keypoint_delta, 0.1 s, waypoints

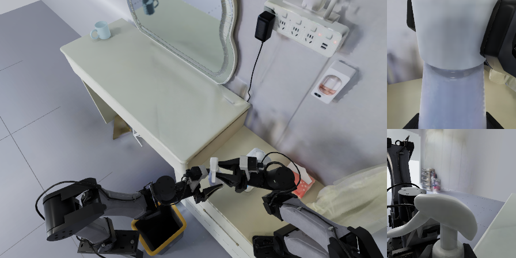R 70 656 293, -97 -18 15, 17 -9 98, 29. L 72 740 296, 93 4 36, 36 -3 -93, 56. Camera 932, 0 83 56, 100 0 0

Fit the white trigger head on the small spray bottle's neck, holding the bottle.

R501503500501500506499500494 L500500500495500516506498487
